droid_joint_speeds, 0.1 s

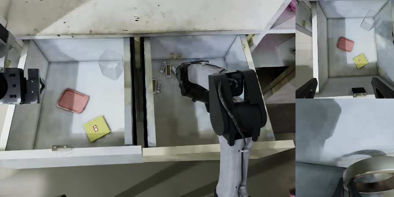R joints 10 131 84 -69 60 104, 349 -314 35, -9 -89 -45, -96 -4 27, 8. L joints 12 77 99 -84 8 11, 279 270 312, 47 -2 -88, -1 -100 2, 92. Camera 53 1 728, 42 -3 -91, -2 -100 2

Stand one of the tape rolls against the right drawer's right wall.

[-0.01, 0.00, 0.01, -0.02, -0.01, -0.01, 1.00, 0.00, 0.00, 0.00, 0.00, 0.00, 0.00, 0.00]
